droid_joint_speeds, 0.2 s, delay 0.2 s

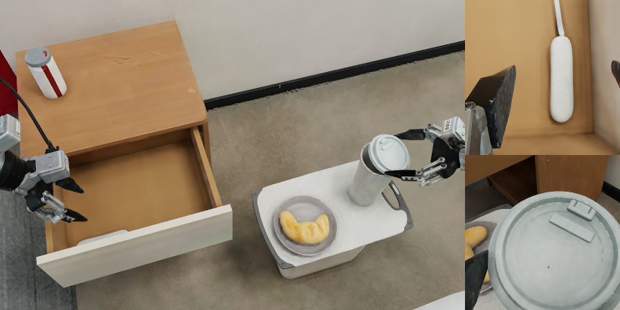R joints -137 14 90 99 60 -2 -50, 427 -383 398, 58 65 -50, 75 -66 1, 90. L joints -48 -42 95 -72 -50 8 74, 530 221 393, -8 -46 -88, -100 4 7, 63. Camera 92 77 1134, 51 -18 -84, -34 -94 0

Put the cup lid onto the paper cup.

[0.01, -0.07, 0.01, 0.04, -0.01, -0.09, 0.07, 0.22, 0.00, 0.00, 0.00, 0.00, 0.00, 0.00, 0.00, 0.39]
